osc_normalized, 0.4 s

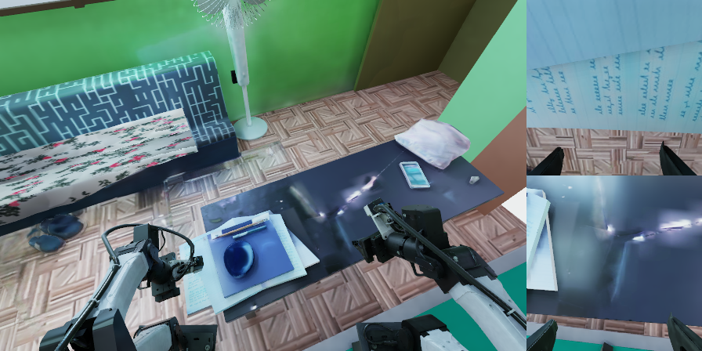R 246 -232 150, 57 28 -77, 44 -90 0, 90. L 169 343 22, 5 -8 -100, -95 -32 -2, 77. Camera -40 50 802, 62 2 -79, -1 -100 -3

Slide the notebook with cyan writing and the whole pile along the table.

[0.000, 0.000, 0.000, 0.000, 0.000, 0.000, -0.97, -0.001, 0.001, 0.002, 0.006, 0.000, 0.007, -0.68]
